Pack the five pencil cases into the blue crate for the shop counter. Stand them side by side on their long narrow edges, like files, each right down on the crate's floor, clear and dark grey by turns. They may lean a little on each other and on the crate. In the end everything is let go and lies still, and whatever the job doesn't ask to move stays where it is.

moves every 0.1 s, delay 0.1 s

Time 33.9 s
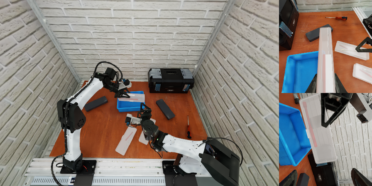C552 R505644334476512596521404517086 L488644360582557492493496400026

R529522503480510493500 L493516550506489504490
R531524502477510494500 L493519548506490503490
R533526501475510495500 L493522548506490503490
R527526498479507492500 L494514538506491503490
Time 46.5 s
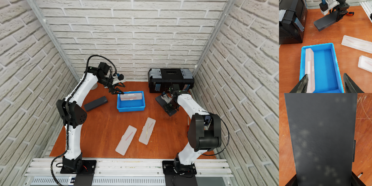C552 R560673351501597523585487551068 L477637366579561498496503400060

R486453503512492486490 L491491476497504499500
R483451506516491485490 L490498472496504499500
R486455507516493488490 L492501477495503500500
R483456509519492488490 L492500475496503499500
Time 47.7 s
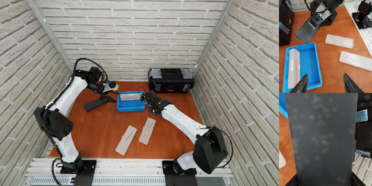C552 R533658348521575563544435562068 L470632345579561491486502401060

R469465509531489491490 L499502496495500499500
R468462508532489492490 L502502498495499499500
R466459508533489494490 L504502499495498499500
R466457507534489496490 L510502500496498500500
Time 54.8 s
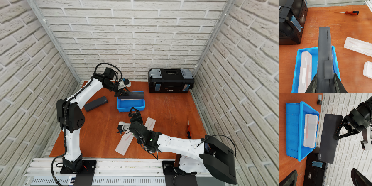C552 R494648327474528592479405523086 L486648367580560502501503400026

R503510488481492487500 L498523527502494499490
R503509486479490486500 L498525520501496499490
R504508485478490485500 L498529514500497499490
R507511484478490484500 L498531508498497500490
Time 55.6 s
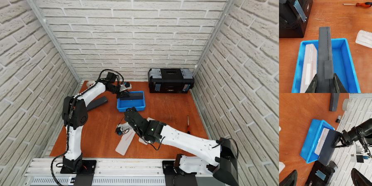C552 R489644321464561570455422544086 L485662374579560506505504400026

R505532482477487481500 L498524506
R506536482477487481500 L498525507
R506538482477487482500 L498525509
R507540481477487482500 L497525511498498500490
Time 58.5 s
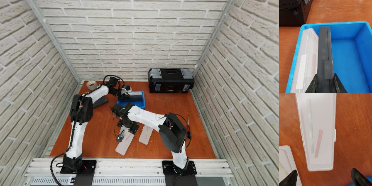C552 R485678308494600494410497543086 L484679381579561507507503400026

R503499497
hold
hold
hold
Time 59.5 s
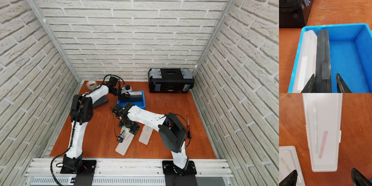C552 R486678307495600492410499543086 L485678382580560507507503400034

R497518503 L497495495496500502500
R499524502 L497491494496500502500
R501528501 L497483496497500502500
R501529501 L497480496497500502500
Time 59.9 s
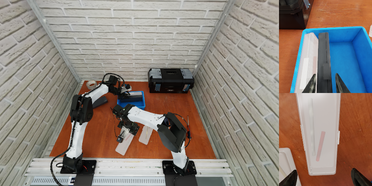C552 R485682308494600493410497543086 L485675381580560506506502400032

R500523501 L497483496
R500519501 L497484496
R500517501 L497488495498499501500
R502517499 L497487497
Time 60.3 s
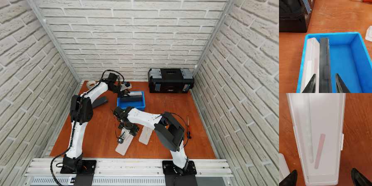C552 R485687308494600493410497543086 L485670382580560505506501400032

R503517499500500499500 L497487498
R503516499 L498484499501499501500
R504516498499500498500 L498484500
R505516498 L498485500501499500500
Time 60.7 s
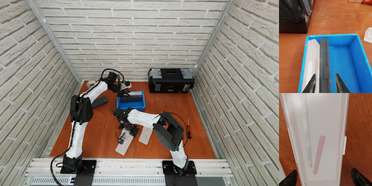C552 R485690308494600493410497543086 L485668382580560505506500400032

R505514498 L498486500
R505512497 L498488500
R505511497 L498490499
R505510497 L498491499
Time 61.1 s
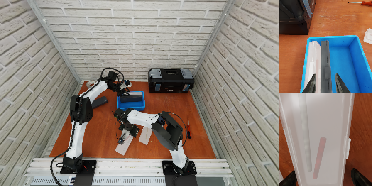C552 R485692308494600493410498543086 L485666382580560506506501400032

R505509497 L497493499
R504507498 L497493499
R504507498 L498493499
R504507498 L498493500
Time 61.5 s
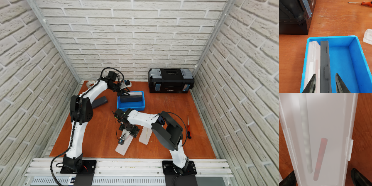C552 R486693308494600493410498543086 L485666382580560505506501400032

R504507498 L498493501
R503505498 L498493501
R502503499 L499493501
R501502500 L500493501
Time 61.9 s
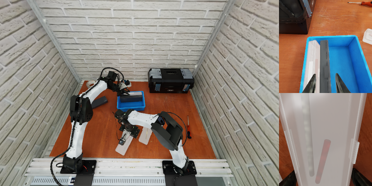C552 R486694307495600492410499543086 L484666382580560505506500400032

L500493500
L500495500
L500497500
hold
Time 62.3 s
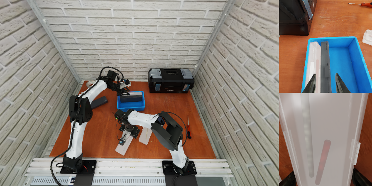C552 R486694307495600493410499543086 L484663382580560506506501400032

L500503500
L500504500
L500504500
L500504500
L500503500
L500503500
L500503500
L500503500
L500503500
L500503500
L500503500
L500503500
R501500500500500499460 L499501496499501501528
R500500500500500499460 L497499492498501502528
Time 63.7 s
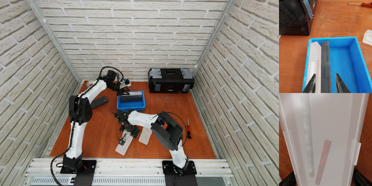C552 R486694307495600492410499543077 L484663382580560506507502400039

R502500499500500498460 L494491484497501503515
R503500498499500498460 L491483477496502504500
R506494496498500496460 L489470471497502505500
R510489493497500495490 L489460469498503504500
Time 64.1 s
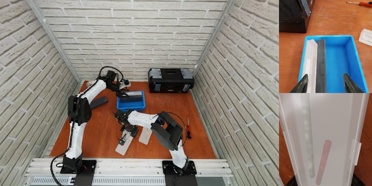C552 R487694307495600492410499543068 L483662378578563504507498400060

R510487493497500495490 L490465472499503504500
R505469497498502498490 L489464470498503504500
R500451501500504502490 L488463469498503504500
R493432509505507509490 L488458469500504504500
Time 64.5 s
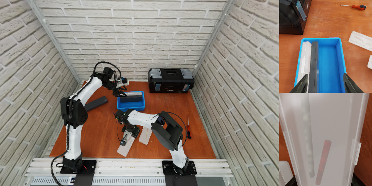C552 R490692305501599489410506543068 L480651371576565502506496400060

R490418514509510515490 L488453471502504503500
R490419517511512519490 L489459474504504503500
R490426518512512520490 L490469476503503503500
R492445514509511517490 L491482480501503503500
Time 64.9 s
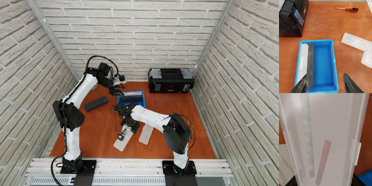C552 R488674310489599498414492550068 L477638364574567502504499400060

R492451515510511517490 L491490479501503503500
R490450519513513520490 L491494477501503503500
R490449524516515524490 L489496473500503504500
R491450526519516525490 L488495472501503504500
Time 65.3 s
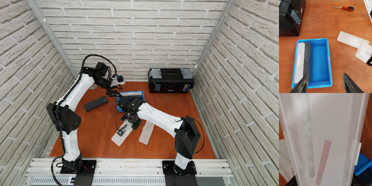C552 R488664314478597507421478558068 L474635358572569501502499400060

R494460527520516525490 L488497471500503504500
R493467528521517524490 L488500469499503504500
R495471529522518524490 L490500473499503503500
R494468531523519524490 L491500476499503503500
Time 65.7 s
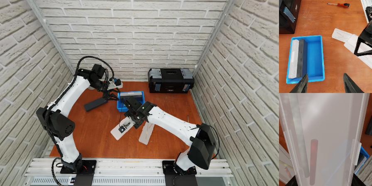C552 R490659318466591525435458563068 L471634350570571500501499400060

R494464532525519525490 L494500482500502502500
R494461533527519526490 L495501486
R495460533528519525490 L497501491
R495457533529519525490 L499500495
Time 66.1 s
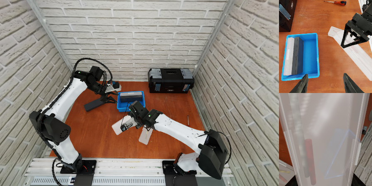C552 R492660324461580545451440564068 L469634345569573499501499400060

R495455533530519525490 L500500497
R495453531531519525490 L500500498
R496450528532519525490 L502500499
R497448528532519525490 L504500500500501500500
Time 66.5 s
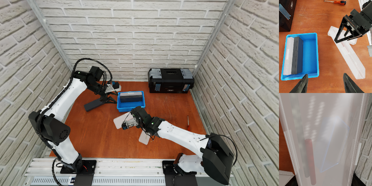C552 R494660330463565566467424556068 L469634344569573499501499400060

R499445527533519525490 L510499501500500500500
R500444526534519525490 L515499502
R502445525534519524490 L522499502
R503449523534519522490 L526499502
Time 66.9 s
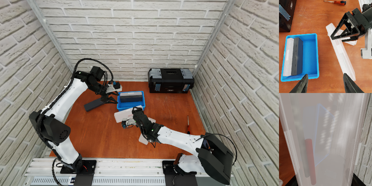C552 R496657335468544584482410540068 L471634344568573499500499400060

R505454521533519519490 L527499505
R507455518533519518490 L528501507
R507460515529517515490 L527506508500498500500
R507464512525515512490 L526511509500499500500
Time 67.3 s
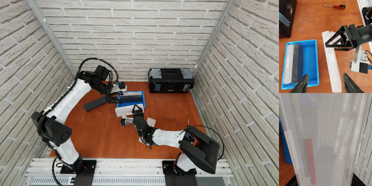C552 R497658341480522596489403520068 L479631343569572500499501400060

R505462508520510512490 L519513508
R503463505516507511490 L515518508
R501464503513505510490 L512522507
R500469503510504510490 L510523505497500501500
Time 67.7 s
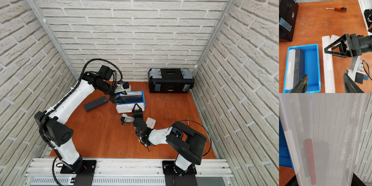C552 R498657344489510599489401509068 L484631344570572502499504400060

R499469502509503510490 L508522504497500501500
R498466502508502511490 L506519503497500501500
R497463502508502512490 L505519503497500501500
R496461501509502513490 L505517502497500501500
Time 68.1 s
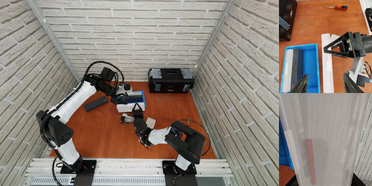C552 R499656344491509599487401507068 L485635344569572501499503400060

R496459501509502513490 L505515501497500501500
R497457501509501514490 L504514500497500501500
R497458501509501514490 L504512501497500501500
R497460500509501513490 L504511501497500501500
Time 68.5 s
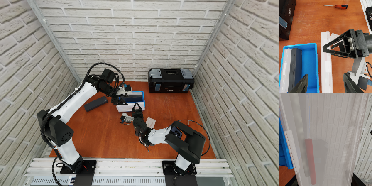C552 R499655344491508599487401507068 L485637344569572501499501400060

R497460500508501513490 L504509501
R497461500508501513490 L504509501
R497461500508501514490 L504509501
R497461500509501514490 L504509501
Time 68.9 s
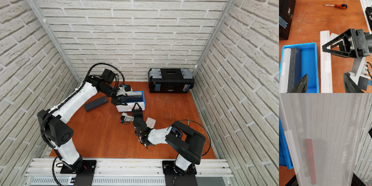C552 R499655344491508599487401507068 L485638344569572500499501400060

R498465500508500513490 L503509501
R499476500506500510490 L502508501
R500487500503500506490 L501507501
R500496500501500503490 L501504501
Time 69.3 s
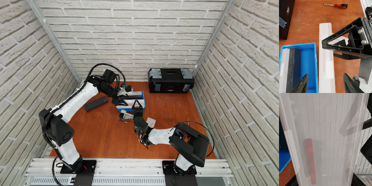C552 R498646344491500600497400500068 L486639344569573499499500400060

hold
hold
hold
hold
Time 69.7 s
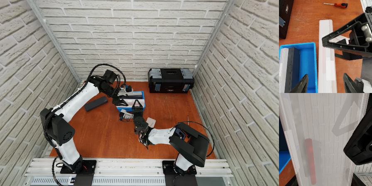C552 R498645344492499600499400499068 L486640344568573499499499400060

hold
L500499500500500500460
L500499500500500500460
L500499500500500500460
L499499502501500500475
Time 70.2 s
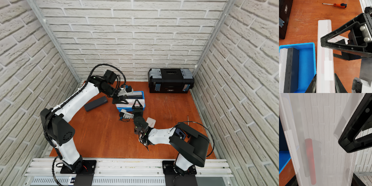C552 R498645345492499600499400499068 L486640343568573498499498400026

L499499502501500500475
L499499502501500500475
L499499502
L499499502
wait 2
R500501500500500499519
R500501500500500499519
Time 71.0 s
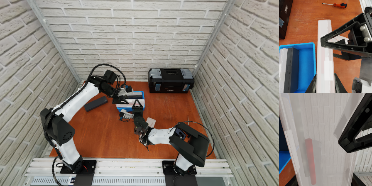C552 R498645345492499600499400499068 L486640343568573498499498400026

R501504496499501499518
R503506492498502498500 L501498500
R505510483493501497500 L500496507
R508514477489500495500 L500496514501499499490
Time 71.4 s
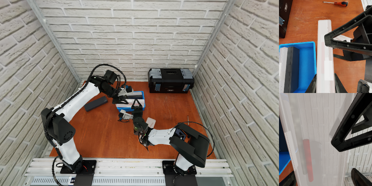C552 R497644343491499600500400499086 L486641344568574499499499400026

R512512474483498495500 L500501526501498499490
R513511474478496495500 L497508534500497499490
R512516483481498494500 L496509525
R509512490481497496500 L496513525500498499490
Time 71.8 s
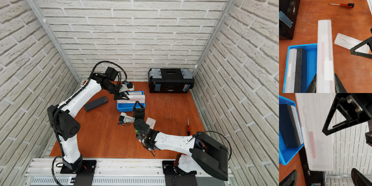C552 R499639335487509599503401510086 L487641353569573503502502400026

R506509495480495498500 L498514526501498499490
R506504496481495500500 L500512529503498498490
R509497497480494504500 L499520531503498498490
R510500499478494505500 L498527529503498498490
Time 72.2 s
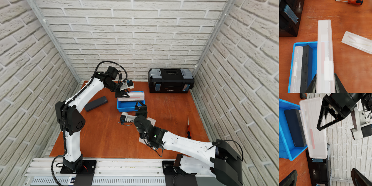C552 R500635332480522596507403524086 L486646362568573505505502400026

R508509499480495502500 L499522522503499498490
R508514497477493502500 L499524516
R508519495474491502500 L499528510501500499490
R511517496472491504500 L499532504
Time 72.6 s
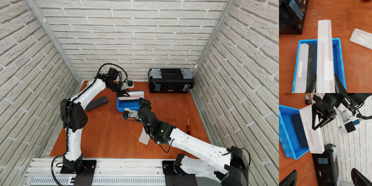C552 R503632333474535590512409539086 L486653368569572508506504400026

R512513494471490506500 L498534502498500500490
R510514492470489507500 L498531501
R510516490469488507500 L498526502
R509517488469488507500 L498524502
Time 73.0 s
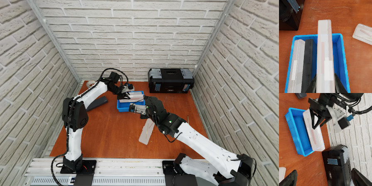C552 R509630335465551578517421559086 L486662368568573506506503400026

R508518487468488507500 L498523501
R507520487467487506500 L498525502
R507521487467487507500 L497526503
R508520486467487507500 L497526506
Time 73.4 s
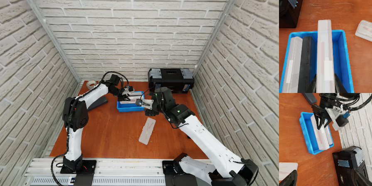C552 R514629336454564562519439577086 L486668369568573507506503400026

R508519484467487508500 L496526508
R508516483467487508500 L496525510498500500490
R508515482467486509500 L496523510
R508514483468487509500 L497517510
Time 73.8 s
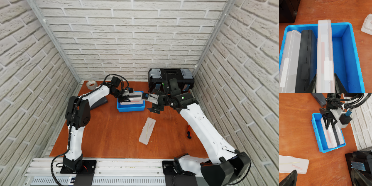C552 R519630336445573541517461591086 L486675371568573506507502400026

R508513484470489509500 L498509509
R505511483475491507500 L499502507
R503510484479492506500 L499500506
R502508486482494506500 L499500504
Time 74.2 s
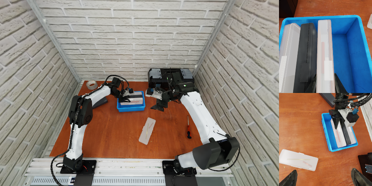C552 R522631337438576522512481597086 L485679374567574506507502400026

R503507491483495506500 L498502503
R503508493485496505500 L498502502
R502508494486497504500 L498502501
R502509495487498504500
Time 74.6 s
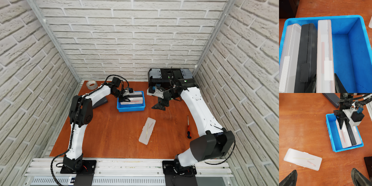C552 R523631337436575515510489599086 L485679375567574506507502400026

R501508495489498503500
R501508494490499503500
R500508493491499503500
R500507493491499503500
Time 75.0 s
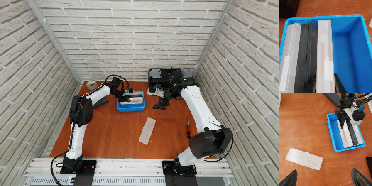C552 R524631338435575513509491599086 L485679375567574506507503400026

R500507493491499503500
R500507493491499503500
R499507494492499502500
R499505496494499501500
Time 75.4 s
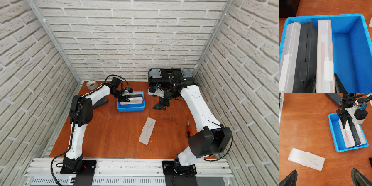C552 R524632337434574509509496600086 L485680375568573506507502400026

R499502497497499501500
hold
hold
hold
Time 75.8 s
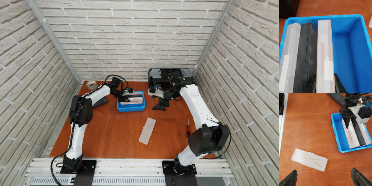C552 R524633336433574506508499600086 L485679375568573506507502400026

hold
hold
R500499501501500499473 L500500499499500500514
R499499501500500499473 L500500498499500500507
R498499501500500500486 L500498498499500500505
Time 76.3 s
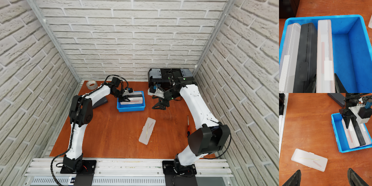C552 R524633336433574506508499600067 L485679375569573506506502400031

R496500500500499499500 L499497496
R493501500499498499500 L498490495498500502500
R492501500 L497484495497500502500
R490502500499497499500 L497474497
